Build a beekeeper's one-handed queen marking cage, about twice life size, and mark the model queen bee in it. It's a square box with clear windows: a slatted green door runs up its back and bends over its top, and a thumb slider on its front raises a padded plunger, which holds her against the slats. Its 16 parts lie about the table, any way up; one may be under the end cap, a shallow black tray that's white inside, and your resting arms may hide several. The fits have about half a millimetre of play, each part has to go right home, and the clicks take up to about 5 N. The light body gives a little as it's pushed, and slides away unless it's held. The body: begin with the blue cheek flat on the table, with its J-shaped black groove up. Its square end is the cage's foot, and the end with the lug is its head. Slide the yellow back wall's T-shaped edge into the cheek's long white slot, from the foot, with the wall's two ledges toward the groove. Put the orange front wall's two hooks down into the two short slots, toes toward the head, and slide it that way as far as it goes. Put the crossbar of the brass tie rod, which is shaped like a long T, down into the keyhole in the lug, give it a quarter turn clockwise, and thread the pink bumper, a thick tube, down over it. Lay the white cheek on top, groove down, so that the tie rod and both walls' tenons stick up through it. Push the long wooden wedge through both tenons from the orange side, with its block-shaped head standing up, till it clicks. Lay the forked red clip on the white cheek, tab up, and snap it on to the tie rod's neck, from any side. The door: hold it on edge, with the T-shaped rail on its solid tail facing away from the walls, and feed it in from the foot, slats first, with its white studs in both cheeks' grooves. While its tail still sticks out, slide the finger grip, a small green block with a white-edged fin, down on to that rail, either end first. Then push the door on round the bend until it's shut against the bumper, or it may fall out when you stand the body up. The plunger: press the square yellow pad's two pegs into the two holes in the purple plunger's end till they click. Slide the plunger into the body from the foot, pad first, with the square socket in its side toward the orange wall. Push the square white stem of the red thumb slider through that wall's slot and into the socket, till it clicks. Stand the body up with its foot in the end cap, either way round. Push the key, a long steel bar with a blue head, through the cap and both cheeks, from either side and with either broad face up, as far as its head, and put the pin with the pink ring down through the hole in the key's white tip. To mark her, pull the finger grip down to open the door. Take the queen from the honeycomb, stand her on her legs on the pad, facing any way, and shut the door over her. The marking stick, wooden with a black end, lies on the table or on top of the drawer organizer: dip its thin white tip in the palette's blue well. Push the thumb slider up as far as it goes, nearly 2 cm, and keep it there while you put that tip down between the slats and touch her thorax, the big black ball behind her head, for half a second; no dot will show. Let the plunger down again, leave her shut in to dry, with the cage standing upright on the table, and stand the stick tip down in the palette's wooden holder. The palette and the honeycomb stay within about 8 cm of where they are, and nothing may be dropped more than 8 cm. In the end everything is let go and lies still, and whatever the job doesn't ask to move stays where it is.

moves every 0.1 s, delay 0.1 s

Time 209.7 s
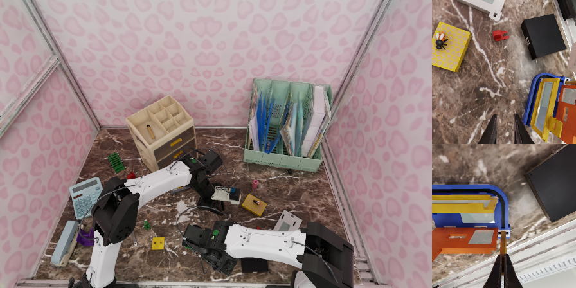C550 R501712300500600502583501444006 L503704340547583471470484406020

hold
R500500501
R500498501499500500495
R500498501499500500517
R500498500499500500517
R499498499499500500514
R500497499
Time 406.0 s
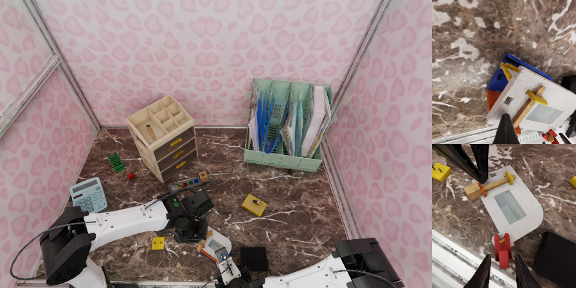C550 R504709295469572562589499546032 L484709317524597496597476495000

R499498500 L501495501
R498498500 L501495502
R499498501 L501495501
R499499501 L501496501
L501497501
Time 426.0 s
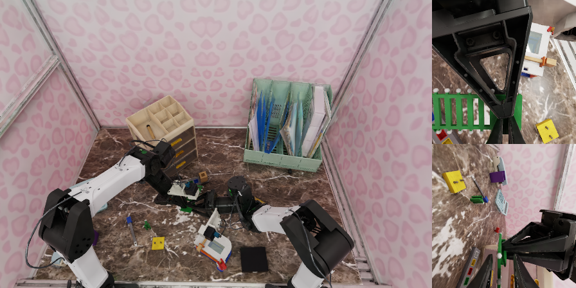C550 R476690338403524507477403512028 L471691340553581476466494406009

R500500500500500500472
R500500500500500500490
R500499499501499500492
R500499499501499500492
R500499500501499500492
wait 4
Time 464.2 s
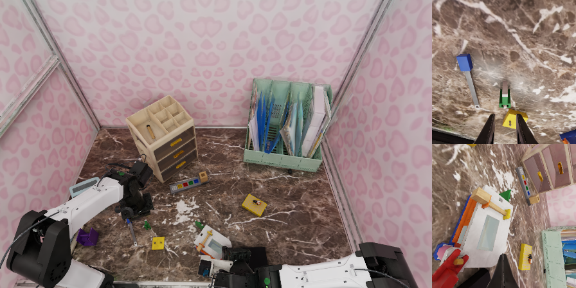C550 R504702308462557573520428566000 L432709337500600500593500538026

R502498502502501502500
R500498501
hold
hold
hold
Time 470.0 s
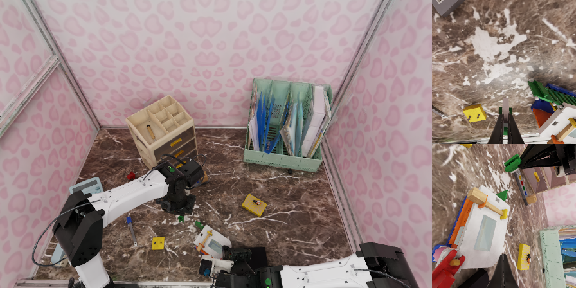C550 R505701309462555575522427565000 L469703338501600500597499477007

L526491501500516501495
L525492499500516501495
L521492497499514502495
L521491499499514501495
L519492499500513501494
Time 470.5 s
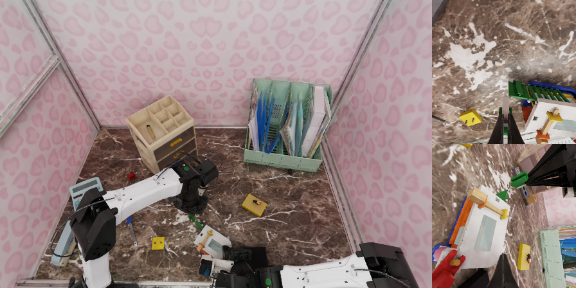C550 R505701309462555575522427565000 L479701338501600500591499459007

L512494498499510501494
L509498497499508502494
L508501497499506502494
L508503497500506501494
L509503498500506501494
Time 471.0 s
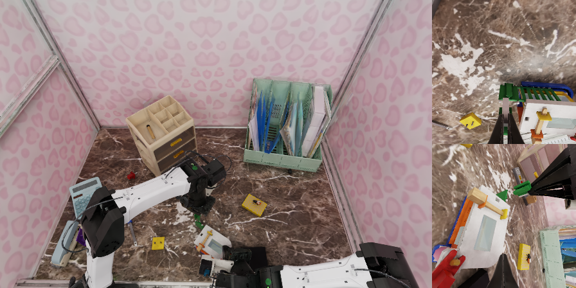C550 R505701309462555575522427565000 L483701338500600499587500450007

L509503500501505500494
L510503501501505500495
L509501502501504499494
L508499502502503499494
L508497503502502498495
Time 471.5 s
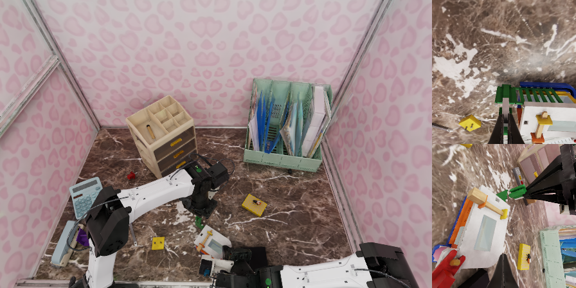C550 R505701309462555575522427565000 L484703337498600498585500447007

L507497503502502499494
L507497502
L506496502
L505497502
L502498501
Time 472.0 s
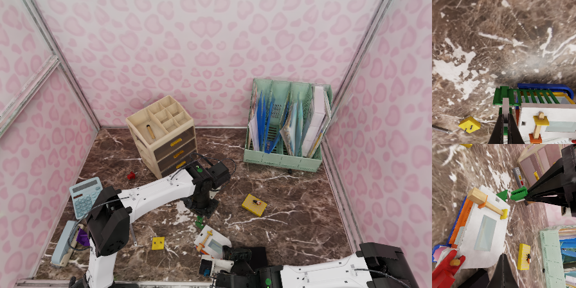C550 R505701308462555575522427565000 L486703337500600499584500446007

hold
hold
hold
R500505500 L498504501
R500511501 L497507502499500499494
R501515501 L496510502
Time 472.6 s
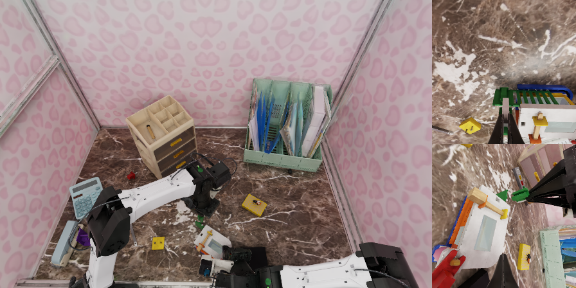C550 R504702308462555575522427565000 L486703338500600500583500445007

R503519502500501500500 L496514501498501499495
R505522503 L495511500
R504522503 L496508501
R508523500498500497500 L497506500
R511522497497499494500 L497505499
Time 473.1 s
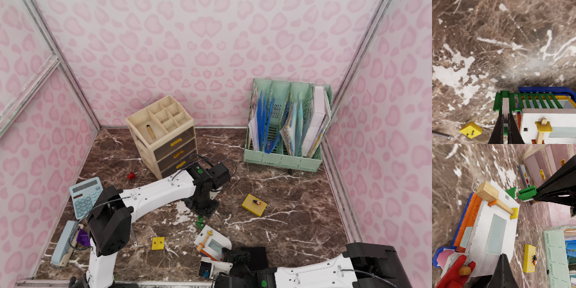C550 R504708308463555575521427565000 L486705338500600500582500443007

R513521496496498493500 L496505499
R513518497497499494500 L496505499
R515521497496499492500 L497504499
R518524496495499490500 L499502499
R519527496495498489500
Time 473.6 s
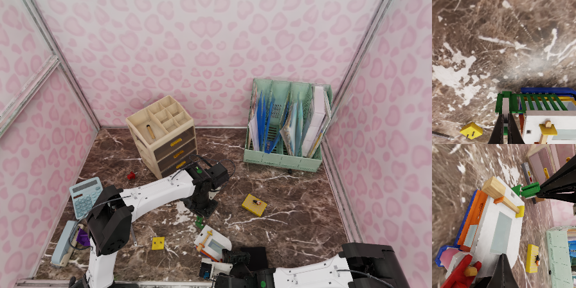C550 R505709308463556574520427566000 L485706339500600499583500444007

R521529495494498488500
R522531494494497487500
R524533493493497485500
R525535493493497485500
R525534493493497485500
R524532493493497486500
R524532493493497486500
R524532493493497486500
R524532493493497486500
R524532493493497486500
R524532493493497486500
R524532493493497486500
R524532493493497486500 L500500500
R524532493493497486500 L500501500500499499494
R524532493493497486500 L500502500
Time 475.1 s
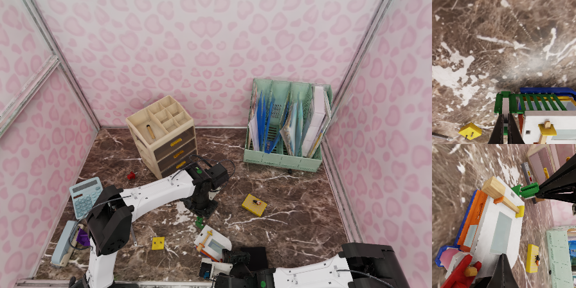C550 R505709308463556574520427566000 L485706338500600499583499444007

R524532493493497486500 L500502500499498498494
R524532493493497486500 L501501500
R524532493493497486500 L500501500
R524532493493497486500 L501501500
R524532493493497486500 L501501500
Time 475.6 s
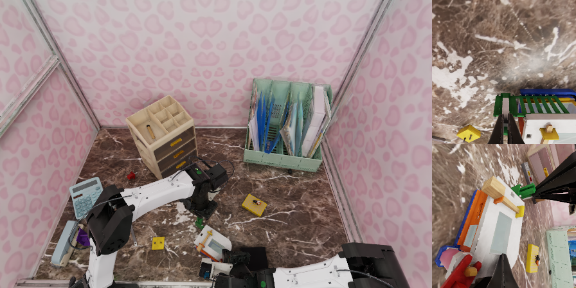C550 R505709308463556574520427566000 L485708338501600498583498444007

R524532493493497486500 L501501500
R524532493493497486500 L500502500
R524532493493497486500
R524532493493497486500
R524532493493497486500
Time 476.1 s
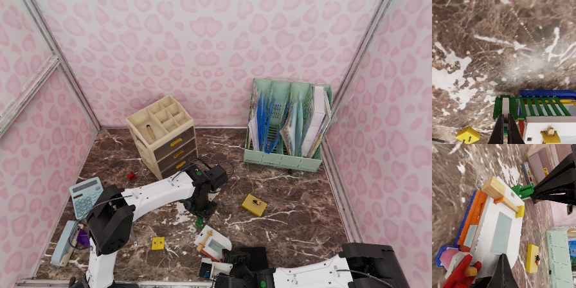C550 R505709308463556574520427566000 L485709338501600498583498444007

R524532493493497486500
R524532493493497486500
R524532493493497486500
R524532493493497486500
R524532493493497486500
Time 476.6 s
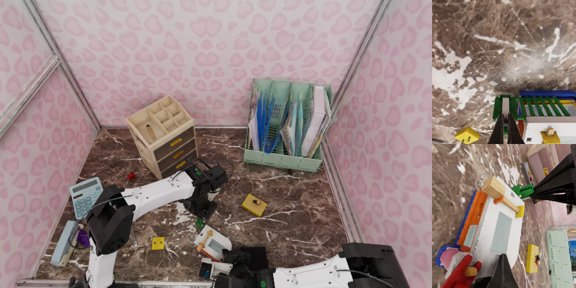C550 R505709308463556574520427566000 L485709338502600498584497445007

R524532493493497486500 L501504500
R524532493493497486500 L501509500
R524532493493497486500 L500512500
R524532493493497486500 L501509500
R524532493493497486500 L501508501
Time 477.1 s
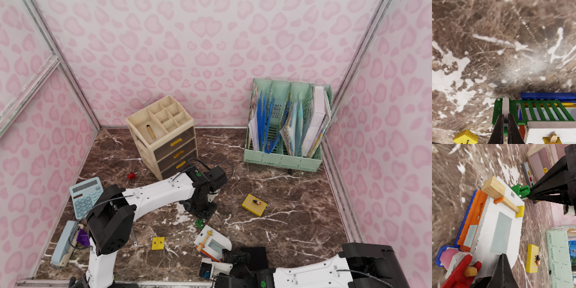C550 R505709308463556574520427566000 L485711338502600498584497445007

R524532493493497486500 L502509501
R524532493493497486500 L500512500
R524532493493497486500 L500513500
R524532493493497486500 L501512500
R524532493493497486500 L501510500
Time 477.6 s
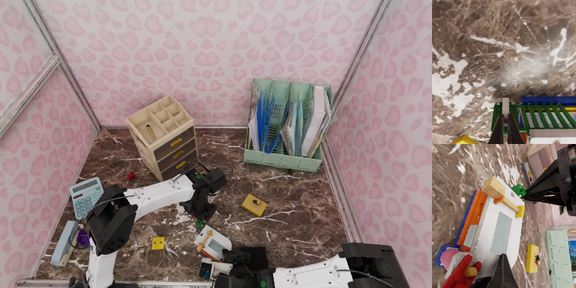C550 R505709308463556574520427566000 L485713338503600498584497445007

R524532493493497486500 L500508500
R524532493493497486500 L500508500
R524532493493497486500 L500507500
R524532493493497486500 L500507500
R524532493493497486500 L500507500
R524532493493497486500 L500506500
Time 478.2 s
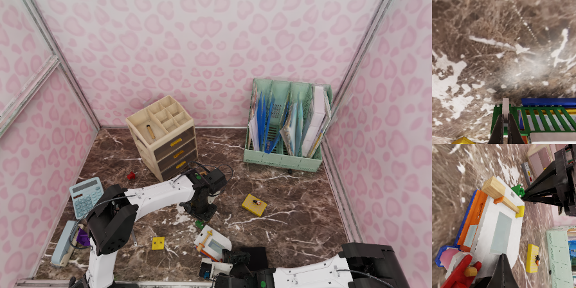C550 R505709308463556574520427566000 L485714338503600498584497445007

R524532493493497486500 L500504500
R524532493493497486500
R524532493493497486500
R524532493493497486500
R524532493493497486500 L504499498500500499494
R524532493493497486500 L508499496500500498495
R524532493493497486500 L512498493
R524532493493497486500 L516498492
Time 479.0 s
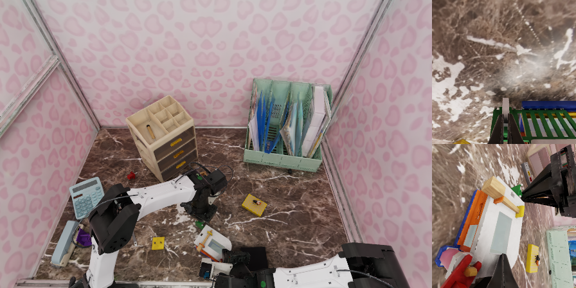C550 R505709308463556574520427566000 L485715338502600498584497446007

R524532493493497486500 L519498490
R524532493493497486500 L522497489
R524532493493497486500 L518497491
R524532493493497486500 L517497491
R524532493493497486500 L515497493
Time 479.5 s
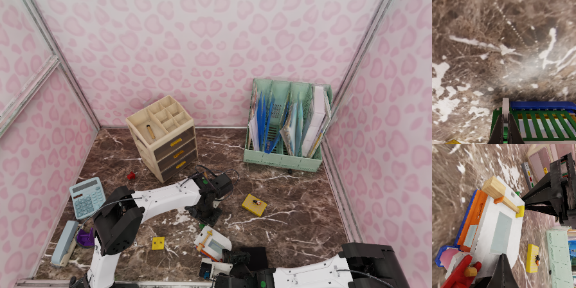C550 R505709308463556574520427566000 L490716335502600498584497446007

R524532493493497486500 L516497492
R524532493493497486500 L513497493
R524532493493497486500 L513497493
R524532493493497486500 L513497493
R524532493493497486500 L515497492
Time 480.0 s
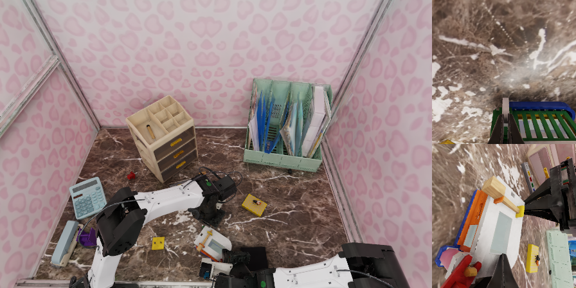C550 R505709308463556574520427566000 L492716334502600498584497446007

R524532493493497486500 L516497492
R524532493493497486500 L515497492
R524532493493497486500 L514497493499501497494
R524532493493497486500 L513497493499500496495
R524532493493497486500 L513497494499501496494
